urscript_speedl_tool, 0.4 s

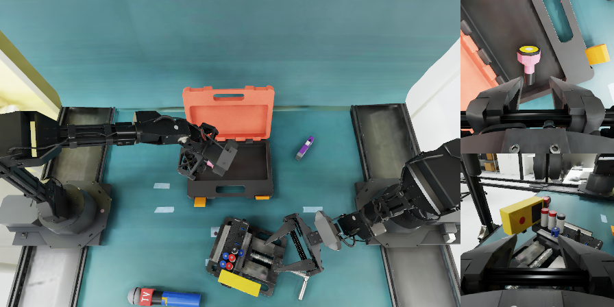R 95 767 74, -94 11 -33, -33 1 94, 59. L -83 775 339, 18 98 8, -44 15 -88, 40. Camera 873, -2 91 42, 100 2 0

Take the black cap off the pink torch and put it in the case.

speedl(in_tool([0.000, 0.000, 0.000, 0.00, 0.00, 0.00]), a=5) # right
rq_move(57) # right
speedl(in_tool([-0.047, -0.017, 0.032, 0.03, 0.00, 0.02]), a=5) # left
rq_move(120) # left
